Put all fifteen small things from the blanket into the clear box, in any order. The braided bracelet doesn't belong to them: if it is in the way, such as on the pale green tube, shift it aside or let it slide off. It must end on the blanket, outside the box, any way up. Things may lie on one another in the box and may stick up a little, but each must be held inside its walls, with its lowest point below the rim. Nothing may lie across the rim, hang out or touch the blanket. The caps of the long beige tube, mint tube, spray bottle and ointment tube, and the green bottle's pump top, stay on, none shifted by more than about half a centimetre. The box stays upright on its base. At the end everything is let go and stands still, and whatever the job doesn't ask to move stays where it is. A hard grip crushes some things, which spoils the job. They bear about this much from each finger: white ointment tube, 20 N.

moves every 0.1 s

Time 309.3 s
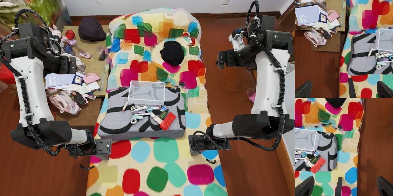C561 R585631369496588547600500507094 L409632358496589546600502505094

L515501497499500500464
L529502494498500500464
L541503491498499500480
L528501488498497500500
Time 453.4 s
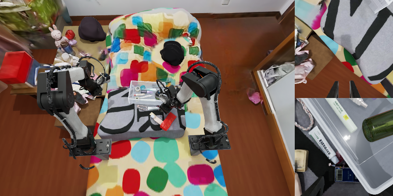C561 R523739366465590525562503578065 L424706371516598513567499426016

R503510503500502497500
R503510503500502497500
R503509503500502498500
R501505502
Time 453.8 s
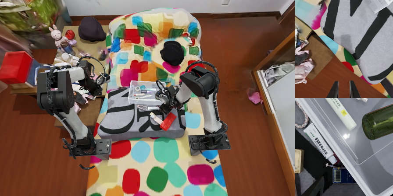C561 R524742366467591524563502577065 L424706371516598513567499426016

R500501503
R499499502
R499499502
hold
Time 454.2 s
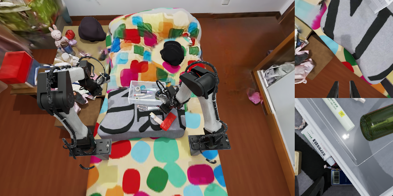C561 R524742367468591525564501577065 L424706371516598513567499426016

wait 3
R501504499
R501507498
R501509498
R501508498
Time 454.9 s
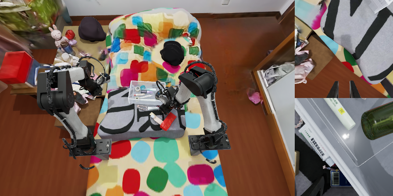C561 R524744366468591525564501577065 L424706371516598513567499426016

R500507499
R500507500
R500506499
R500503500
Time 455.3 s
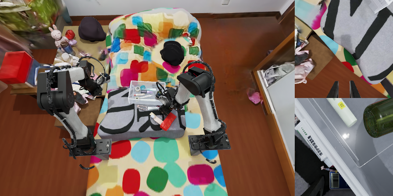C561 R524746366468591525564501577065 L424706371516598513567499426016

hold
hold
hold
hold
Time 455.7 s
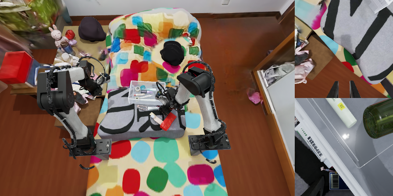C561 R524746366468591525564501577065 L424706371516598513567499426016

R500500499500500500470
R500501499500500500470
R500501499500500500484
R500501499500500500489
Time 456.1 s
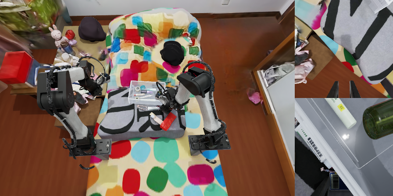C561 R524746367467591526564501577046 L424706371516598513567499426016

R501501499499500499489
R501501499499500499489
R499491491
R498481483
R499459483
R501438489
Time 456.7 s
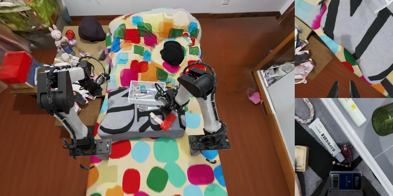C561 R522740363467591525563501578046 L424706371516598513567499426016

R501428499500505500490
R504432498499509499490
R499453499495516496490
R489465505494522495490
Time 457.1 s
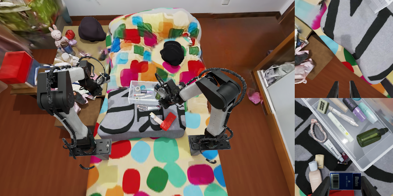C561 R518719366466589531569501572046 L424706371516598513567499426016

R479478514494525496490
R478485519496527496490
R489497514495523495490
R491506513495523494490
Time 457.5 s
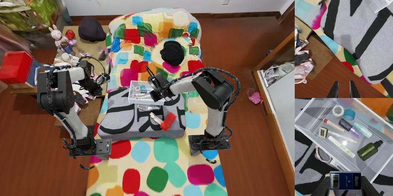C561 R507713374472589536582502557046 L424706371516598513567499426016

R489508514495524495490
R488505514497521496490
R484504517498521497490
R483506518498523496490
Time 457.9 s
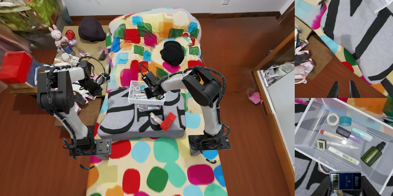C561 R500715380480590539592503540046 L424706371516598513567499426016

R487507516498520496490
R487512515498521495490
R489517514497523495490
R492516513498520495490
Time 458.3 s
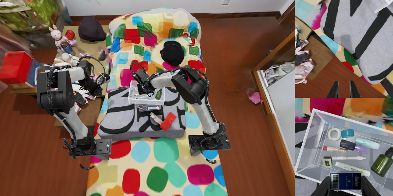C561 R490719387487590541597504522046 L424706371516598513567499426016

R496524509498521495490
R501530506497522494490
R501528506498520494490
R507529501498515494490
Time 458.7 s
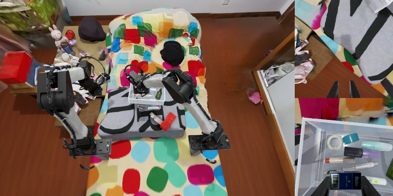C561 R486727391494591542600504504046 L424706371516598513567499426016

R512526497499511494490
R512523498500509495490
R510520500500507495490
R507516501501505496490
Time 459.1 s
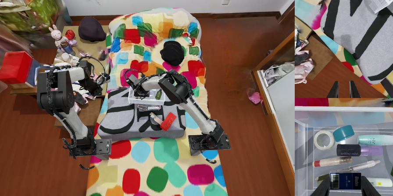C561 R488735390500592540600501497046 L424706371516598513567499426016

R505511502501504497490
R504508502502503497490
R503507504502503498490
R504508505502502498490
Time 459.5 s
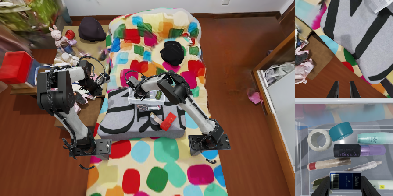C561 R488738389502592539600501495046 L424706371516598513567499426016

R505508506502502498490
R506507506502501498490
R505505506502501498490
R506503505502501498490
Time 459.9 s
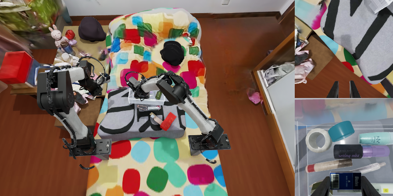C561 R488740390501592540600501494046 L424706371516598513567499426016

R507502505501501497490
R507502504501501497490
R508502504501501497490
R508502504501501497490
R507502503501501497490
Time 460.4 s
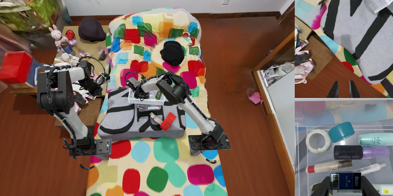C561 R488740390501591540600501494046 L424706371516598513567499426016

R505502502
R504501501
R503499501
R502499501
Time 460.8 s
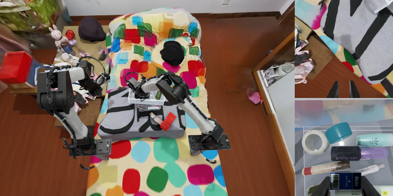C561 R489741390503591541600500494046 L424706371516598513567499426016

hold
hold
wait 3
R501499500500500500514
R501499500500500500509
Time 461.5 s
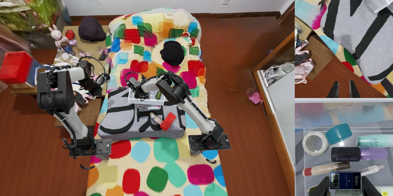C561 R489741391503591541600500494053 L424706371516598513567499426016

R499489501500500500506
R497479502
R497467502498494499500
R497455502497487498500
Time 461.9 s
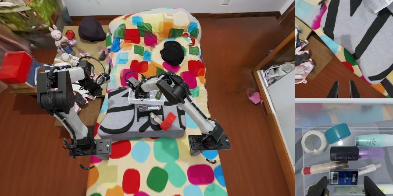C561 R490740390505592540600496496055 L424706371516598513567499426016

R497448500496480497500
R494441499495476498500
R493441495494473499500
R494445491493471498500
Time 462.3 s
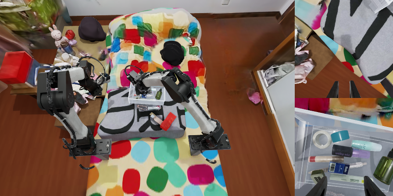C561 R491728391503593536598491515055 L424706371516598513567499426016

R497450486492470497500
R500453482492470496500
R503455478493470495500
R506457474494470495500
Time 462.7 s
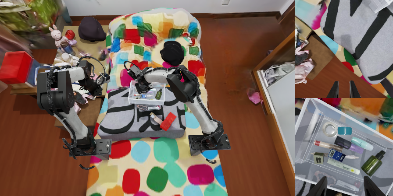C561 R492717388501595531590486541055 L424706371516598513567499426016

R511464469494470495500
R514471464494469494500
R515478461494469493500
R514482461495469493500
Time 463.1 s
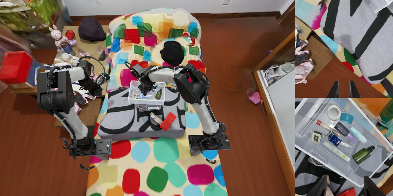C561 R498711381502596527575481563055 L424706371516598513567499426016

R513485459496469494500
R511488458497469494500
R509492459498469495500
R507496463500469496500
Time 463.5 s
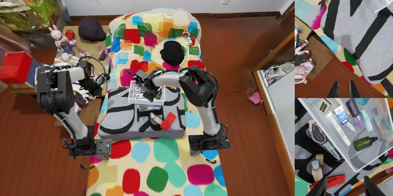C561 R505711369506597523553477582055 L424706371516598513567499426016

R506503468501469497500
R503508474503469497500
R499513481505470498500
R496516486506470499500
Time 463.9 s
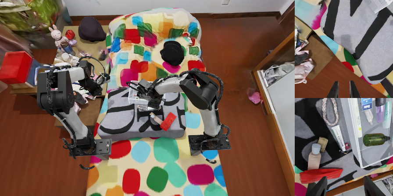C561 R511718360509597523527476593055 L424706371516598513567499426016

R493519491507470499500
R490519495508471500500
R488514498507477501500
R489516499505483502500
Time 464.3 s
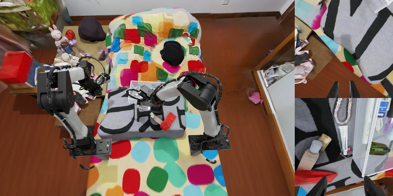C561 R511723359505596529503471596055 L424706371516598513567499426016

R491518499503488502500
R495520497502491501500
R497519495501493500500
R497516495501494501500
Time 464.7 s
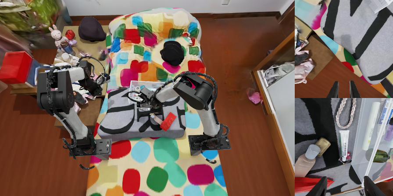C561 R510728360504595531497469595055 L424706371516598513567499426016

R497514495501494501500
R497513494501494501500
R498513494500495501500
R498513493500495501500
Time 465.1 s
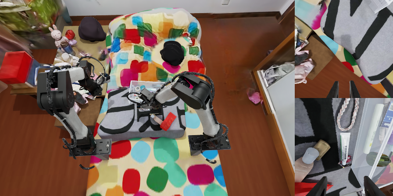C561 R510730361503595532494468594055 L424706371516598513567499426016

R499510493500496501500
R499508493500497501500
R499506493500497501500
R499505493500497501500
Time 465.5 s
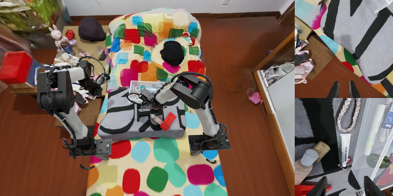C561 R509731361502594533493467594055 L424706371516598513567499426016

R499505492499497501500
R500506492
R499504492
R497503494
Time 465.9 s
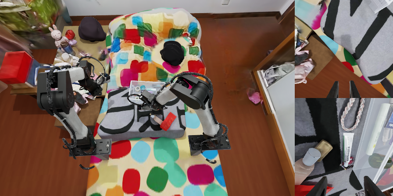C561 R510732360502594533491467594055 L424706371516598513567499426016

R497501496
R497501498
R499501498
R499501498
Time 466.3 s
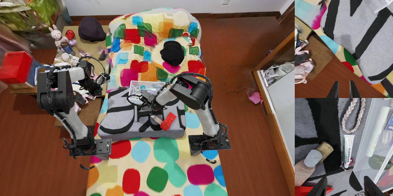C561 R509733359501594534491467594055 L424706371516598513567499426016

hold
R501506506499502500471
R501510512499504500471
R501512517500505500484
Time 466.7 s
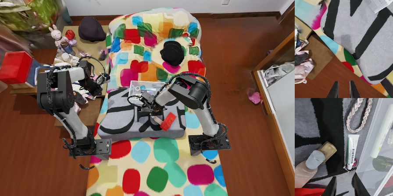C561 R511736358503595531490469595027 L424706371516598513567499426016

R497507521501506502500
R494501524502506503500
R492498521503505503500
R493499517502504503500
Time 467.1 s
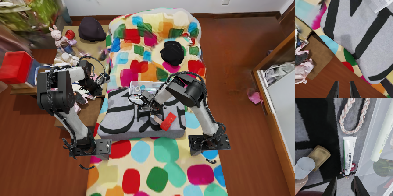C561 R510738362504595531493469595026 L424706371516598513567499426016

R496502514502503502500
R497503514502503502500
R496504515502503502500
R495501516502502503500
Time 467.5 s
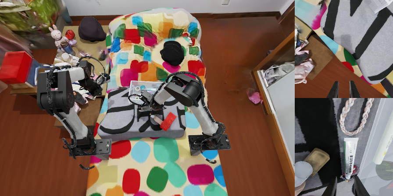C561 R511741362505595530494470595026 L424706371516598513567499426016

R494498515502502503500
R494496513502502503500
R495495512502502502500
R495496511502502502500
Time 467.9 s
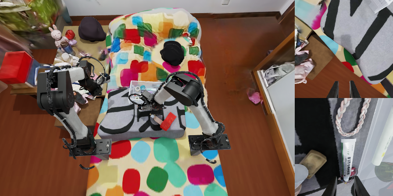C561 R511741364504595531495469595026 L424706371516598513567499426016

R495496511502502502500
R497496509
R499498506
R500499502
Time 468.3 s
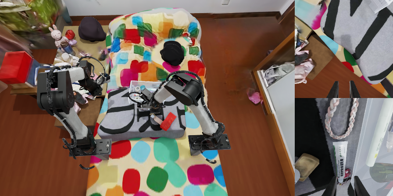C561 R510740366503595532497468595026 L424706371516598513567499426016

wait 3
R500504500
R500507500
R500509500
R500510500
